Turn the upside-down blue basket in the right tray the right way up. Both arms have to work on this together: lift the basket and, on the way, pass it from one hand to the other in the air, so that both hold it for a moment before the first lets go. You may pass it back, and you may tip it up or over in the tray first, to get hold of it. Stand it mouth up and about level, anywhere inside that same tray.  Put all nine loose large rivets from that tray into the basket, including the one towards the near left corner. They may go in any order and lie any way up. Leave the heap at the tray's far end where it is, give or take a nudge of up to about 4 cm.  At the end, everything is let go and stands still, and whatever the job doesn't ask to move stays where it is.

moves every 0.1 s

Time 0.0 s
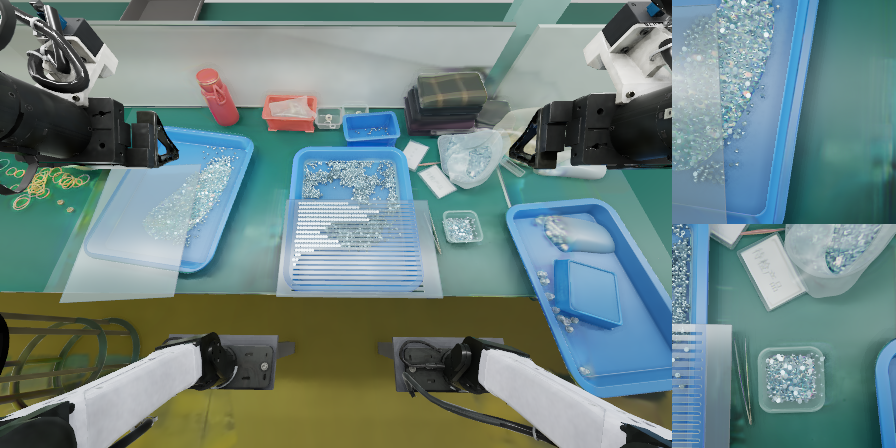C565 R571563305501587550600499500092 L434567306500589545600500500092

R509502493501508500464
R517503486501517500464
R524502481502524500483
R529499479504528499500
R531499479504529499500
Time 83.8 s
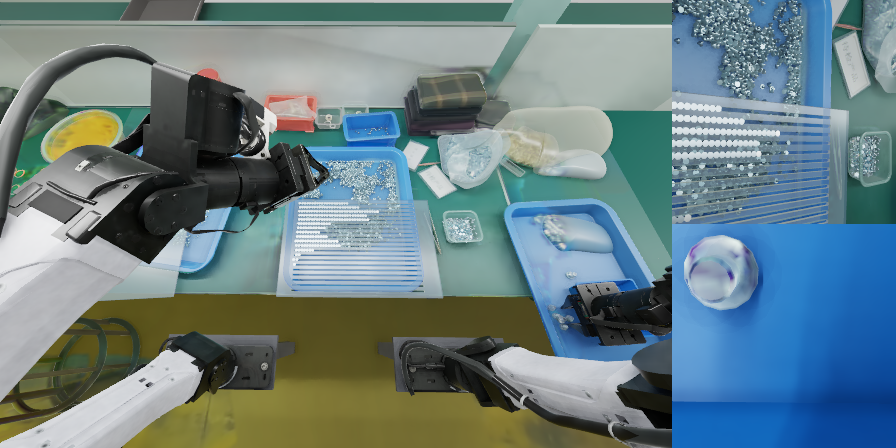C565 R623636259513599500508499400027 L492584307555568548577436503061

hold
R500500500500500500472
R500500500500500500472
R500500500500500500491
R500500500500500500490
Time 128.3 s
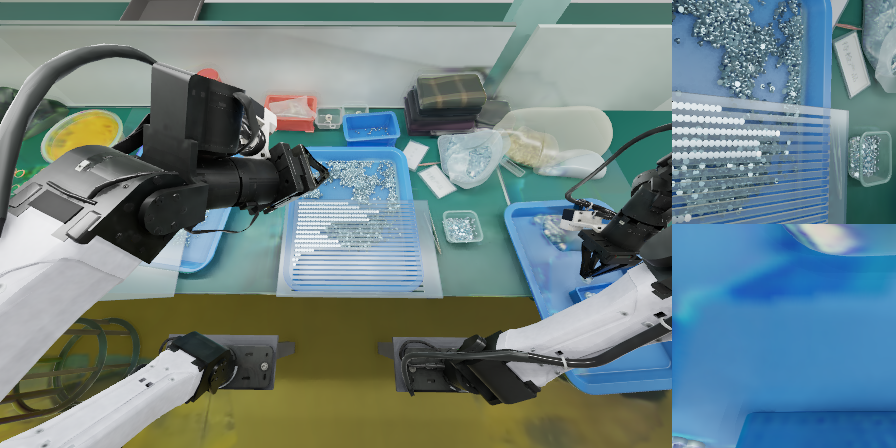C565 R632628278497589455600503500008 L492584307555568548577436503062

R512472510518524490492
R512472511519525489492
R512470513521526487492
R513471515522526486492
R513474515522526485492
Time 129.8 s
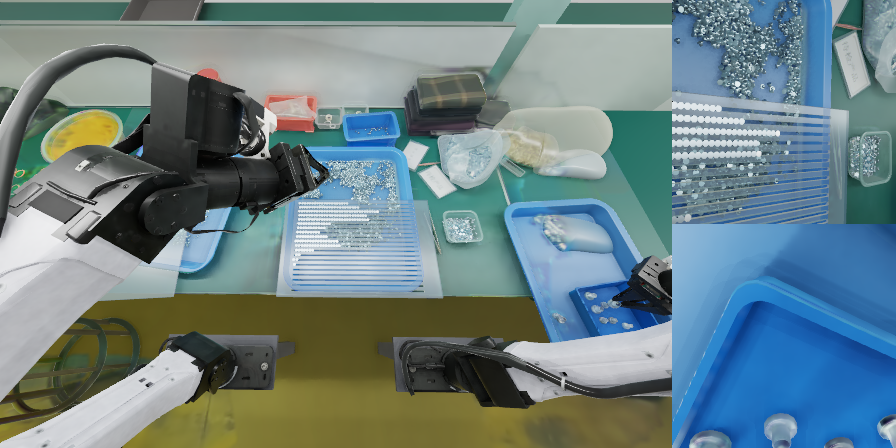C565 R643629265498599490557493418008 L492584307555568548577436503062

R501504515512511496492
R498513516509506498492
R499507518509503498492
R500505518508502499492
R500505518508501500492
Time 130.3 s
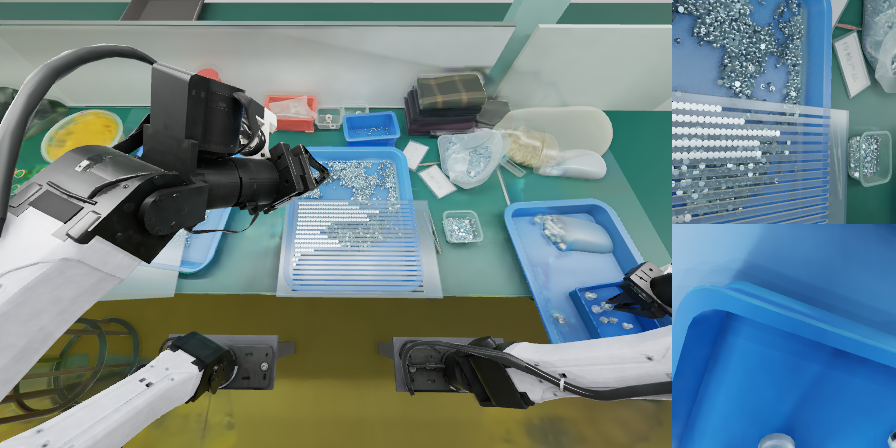C565 R643632265499600492551494414008 L492584307555568548577436503062

R500504518508501500514
R500504518508500500514
R500504518508500500511
R499495515507500499500
R501491514506500498500
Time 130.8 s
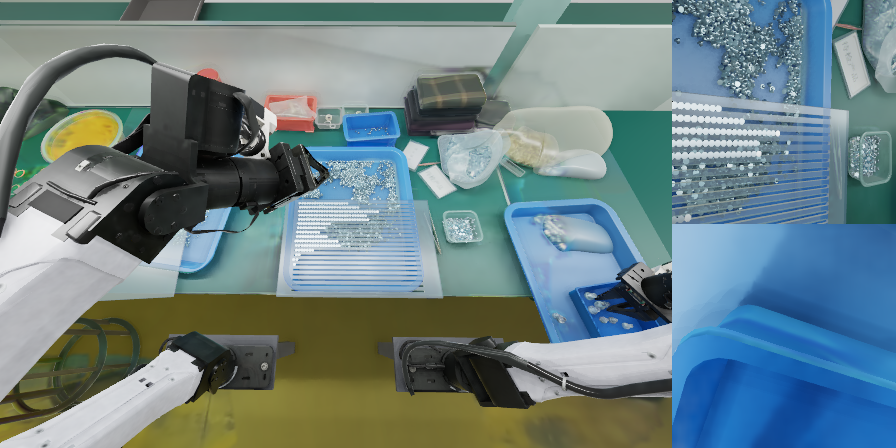C565 R643636266497600495549497413021 L492584307555568548577436503062

R501491512506500498500
R505475509506499493500
R509459506505499487500
R508451503504503485500
R505452500503506486500
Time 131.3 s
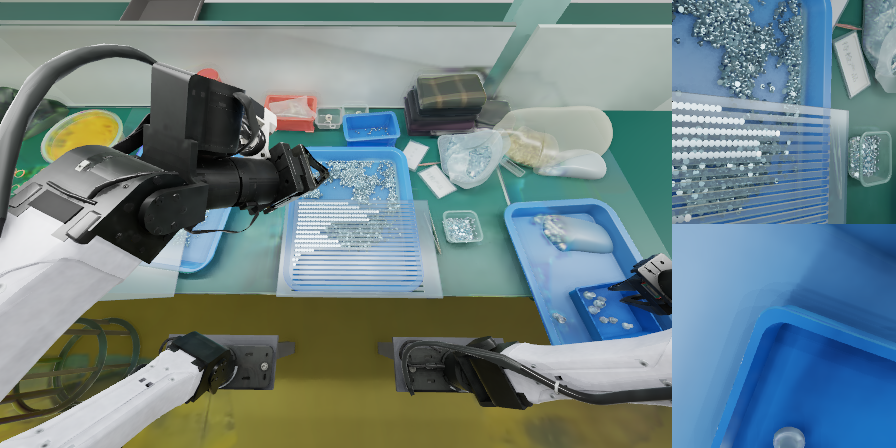C565 R644626270506600504547501412021 L492584307555568548577436503062

R494469496501513492500
R485483492499519498500
R480490490498523501500
R480490489498525501500
R481489489498526500500
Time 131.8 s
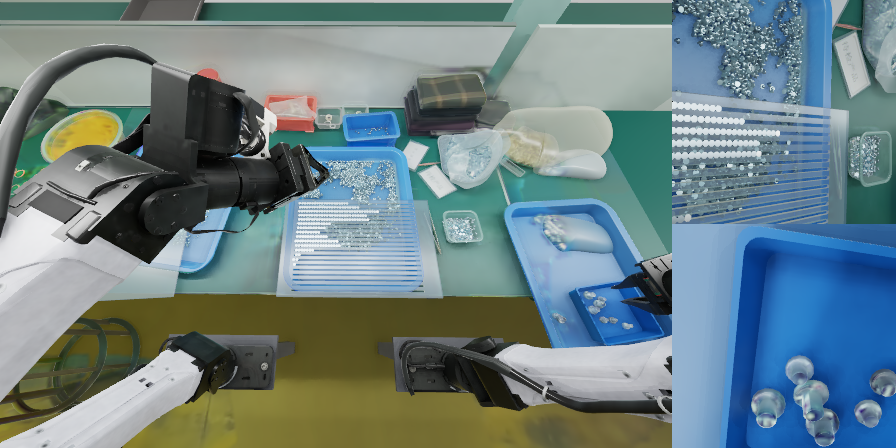C565 R638622268506600504525502403021 L492584307555568548577436503062

R482489488497527500500
R482492488497527500500
R482496488497527500500
R481498487497527500500
R481499487497527501500
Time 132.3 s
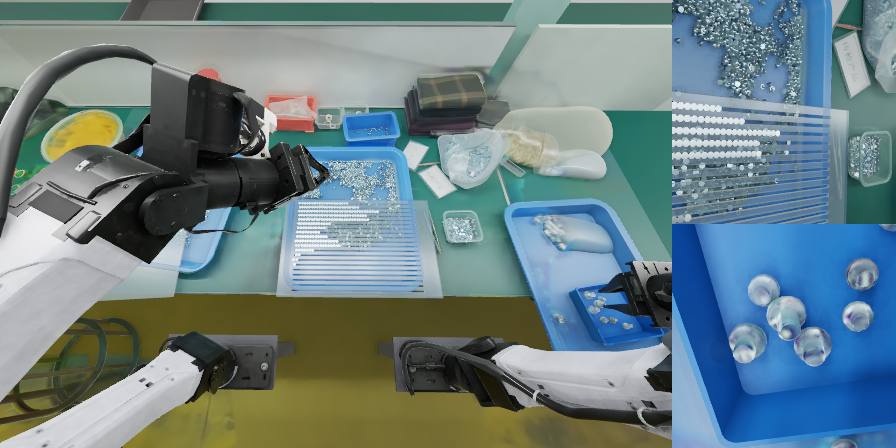C565 R629622265503600503492503400021 L492584307555568548577436503062

R481499487497527501500
R481499488497527500500
R482499489497526500500
R485498490497523500500
R488498491497519500500
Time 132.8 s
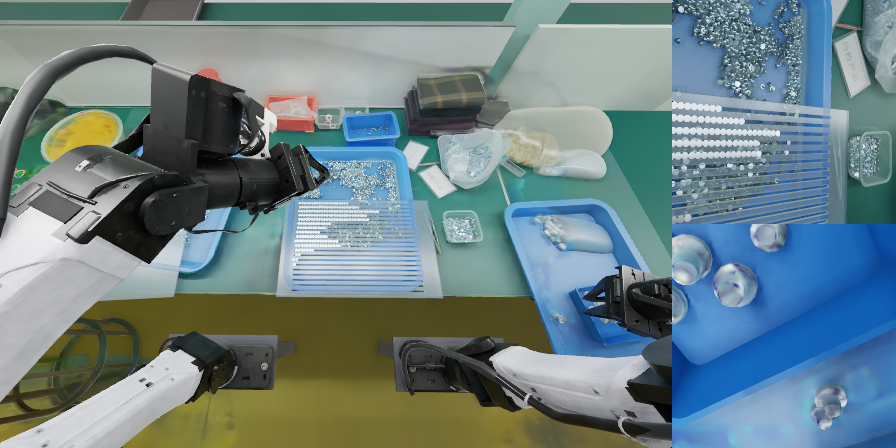C565 R621624262499600501461501408021 L492584307555568548577436503062

R493497492497513499500
R494497493497510499500
R494497493497509498500
R493497492497510499500
R493497492497510499500
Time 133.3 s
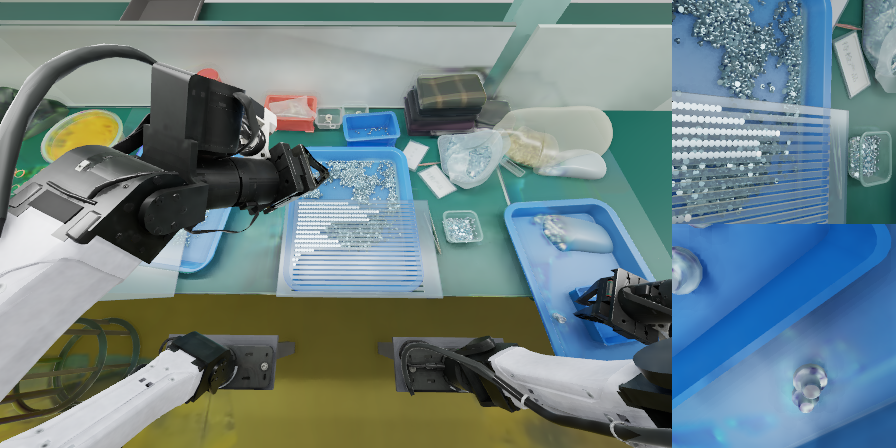C565 R618625261498600501449500414021 L492584307555568548577436503062

R493497493497510499500
R495497493497507498500
R498496494497504498500
R500495494497502498500
R501495495497501498500
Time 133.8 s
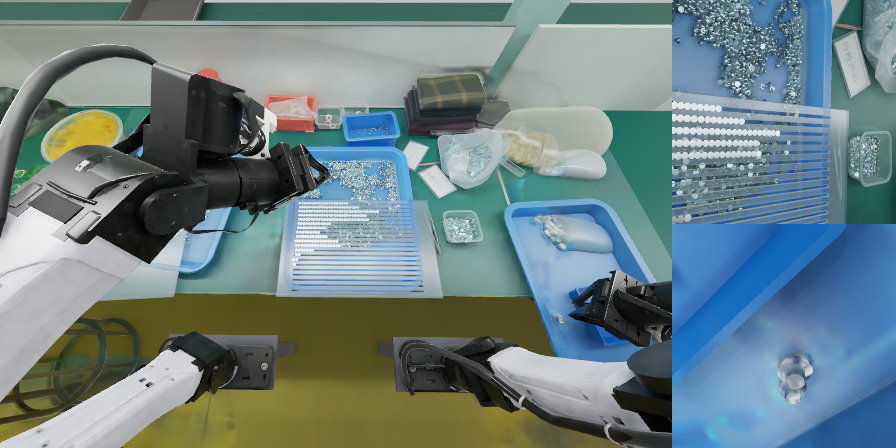C565 R616625261497600502442500418021 L492584307555568548577436503062

R501495495497500497500
R502495495497500497500
R501496495497499498500
R501498495497499499500
R502499496497499499500
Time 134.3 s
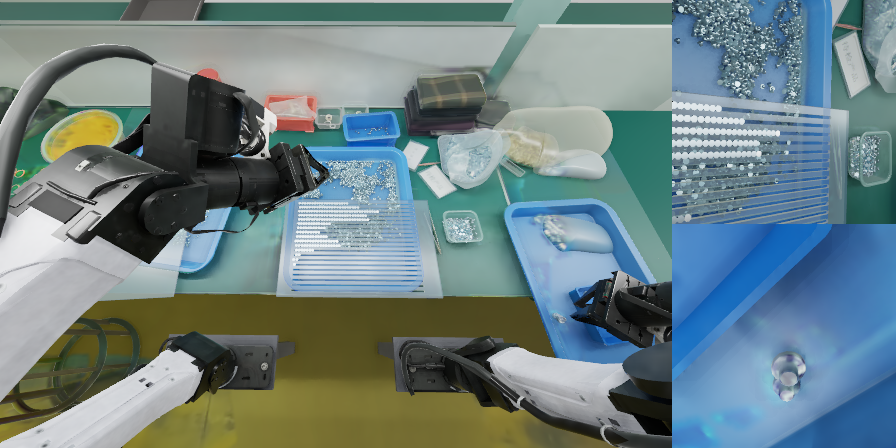C565 R616624260498600500442499419021 L492584307555568548577436503062

R502499498
R502499499
hold
hold
hold
hold
R501499501
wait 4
R500508501
R500516501
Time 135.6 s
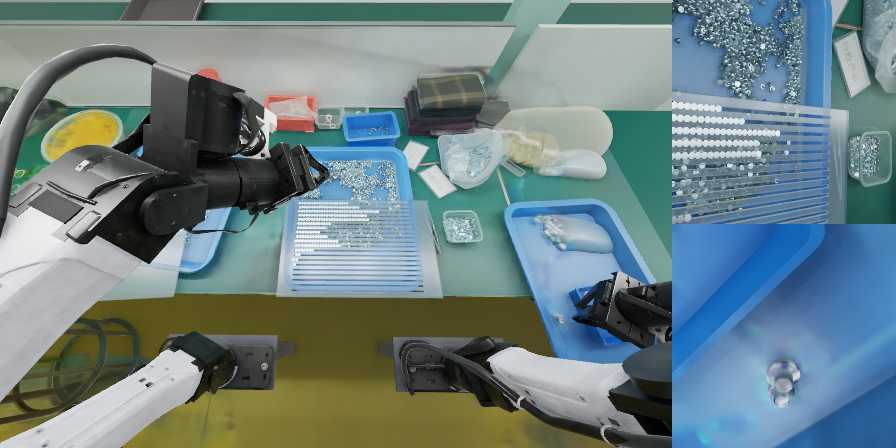C565 R617624260500600499442499419021 L492584307555568548577436503062

R497522500
R491526498499500503500
R490526497499500504500
R490523497499500504500
R490521497499500504500
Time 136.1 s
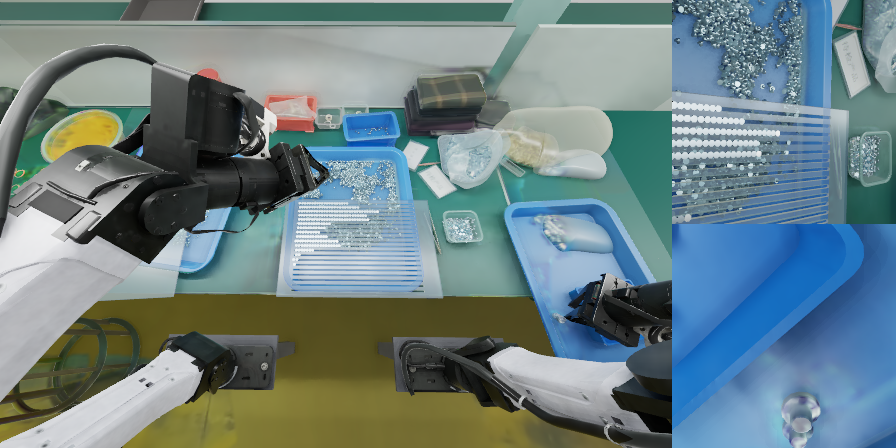C565 R618630260502600500442501418021 L492584307555568548577436503062

R490519498499500504500
R490519498499500504500
R490519498499500504500
R491518497499501504500
R491515497498501505500
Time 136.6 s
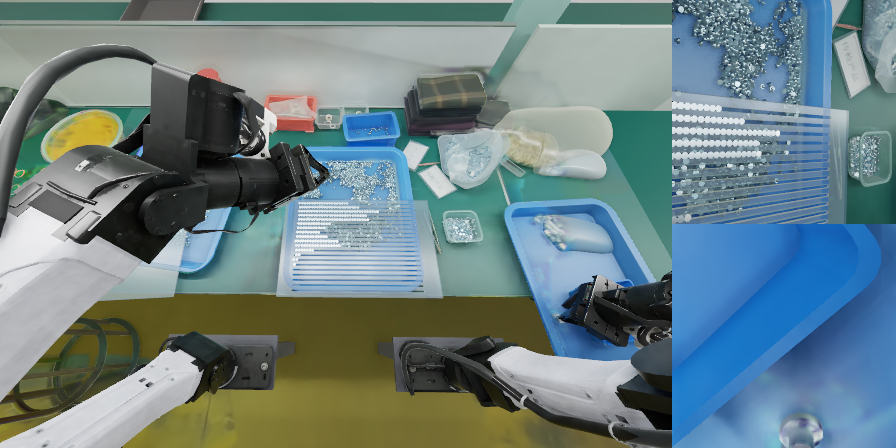C565 R618633260502600500442501418021 L492584307555568548577436503062

R491512497499501504500
R492511498499501504500
R492510498499501503500
R492509498499501503500
R493508498499501503500
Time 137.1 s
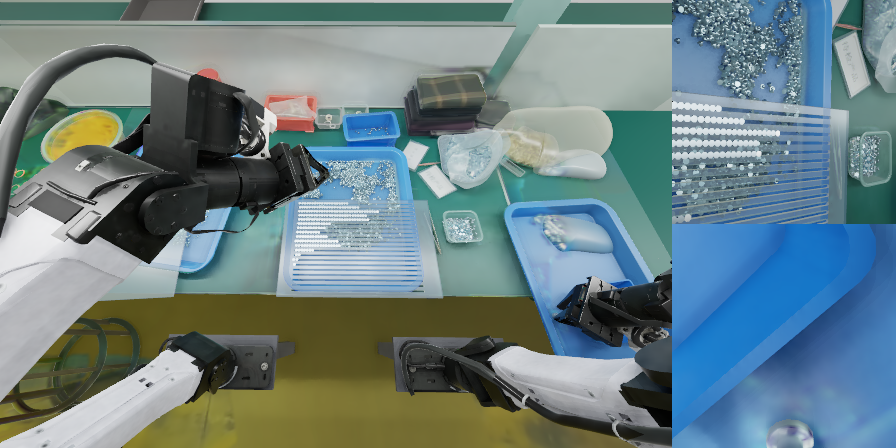C565 R616635260500600499443499418021 L492584307555568548577436503062

R496505499
R498503500
hold
hold
R499500500500500500478
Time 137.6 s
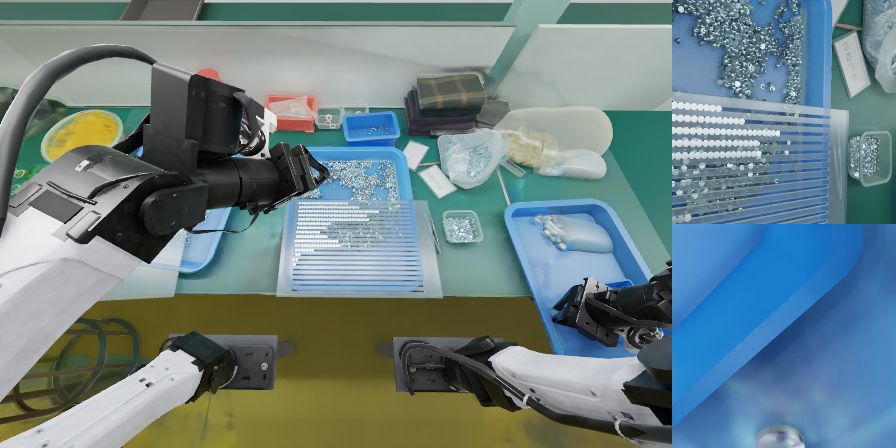C565 R616636260499600499442498419014 L492584307555568548577436503062

R499500500500500500478
R500500500500500500494
R500500500500500500494
R500500500500500500494
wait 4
R505484502504500493494
R510468504507500486494
R522456507508499484494
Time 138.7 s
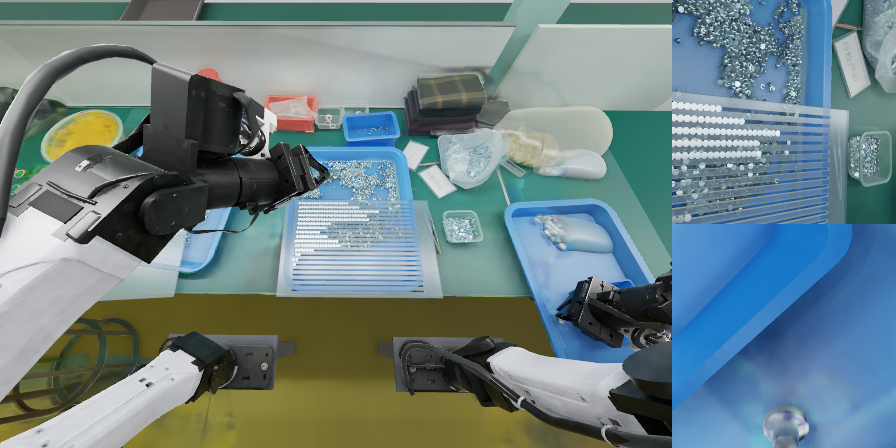C565 R617632260506600502442505419006 L492584307555568548577436503062

R532453508507500485494
R541466508503499493494
R547476506501499498494
R548486503499499502494
R547492502499499503494
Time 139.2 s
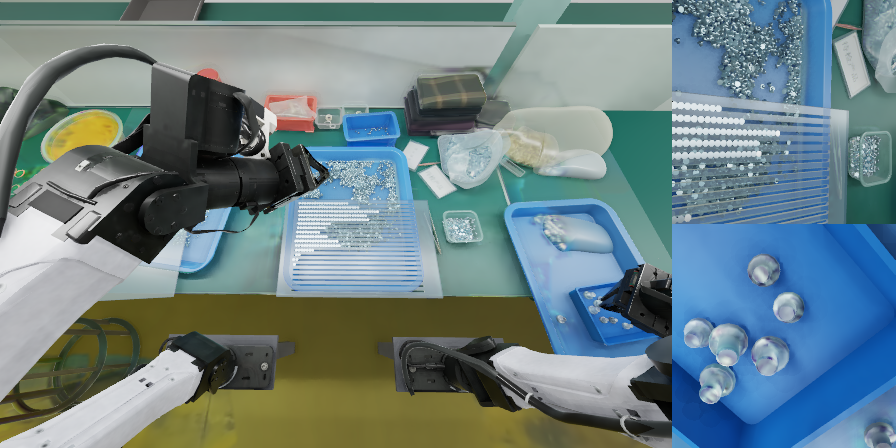C565 R631623264510599503442508419006 L492584307555568548577436503062

R548493503499498502494
R549494503499498502494
R543504501498499504494
R537512499498499504494
R520524496498499505494
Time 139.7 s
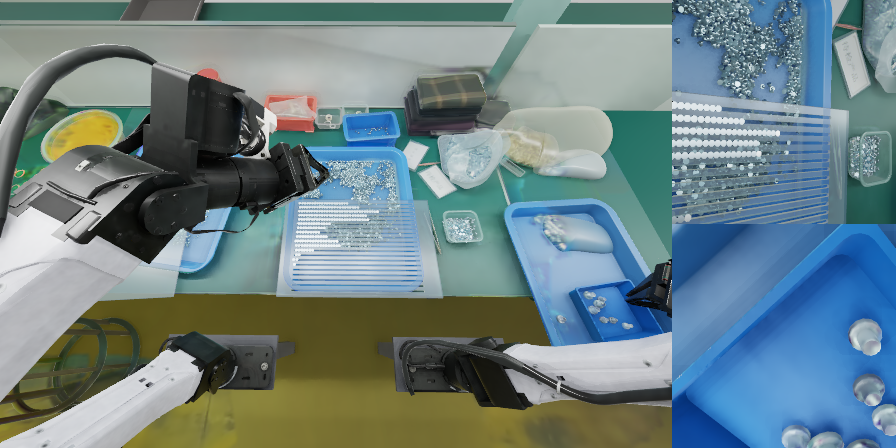C565 R647627266502600500442501419006 L492584307555568548577436503062

R508531493498499505494
R504519493
R502509493
R502502493500500501516
R503501494500500500516
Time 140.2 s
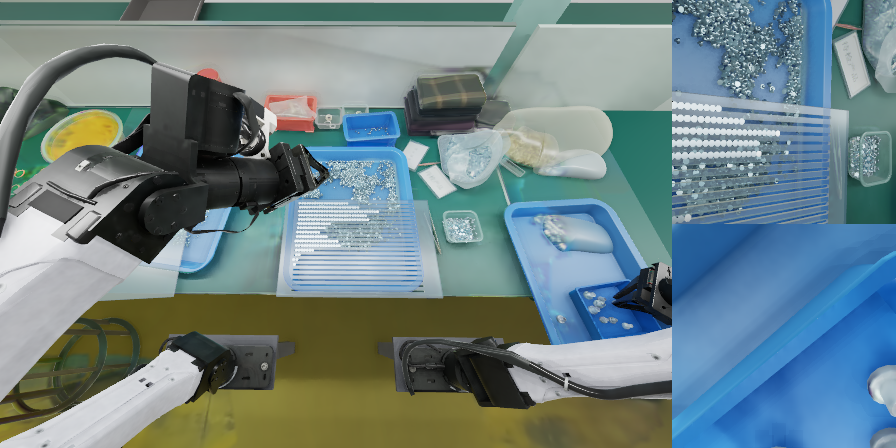C565 R648633266498600499442498418015 L492584307555568548577436503062

R503501494500500500512
R502501495
R501501497
hold
R503485501502500495500
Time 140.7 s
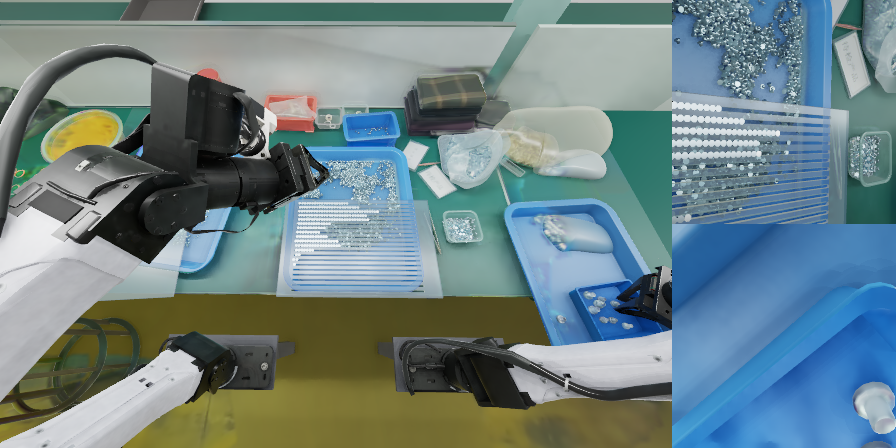C565 R648633264499600499443498418021 L492584307555568548577436503062

R506469502503500491500
R500459501504500489500
R494450500504500488500
R479459496502500493506
R466473494501500498506
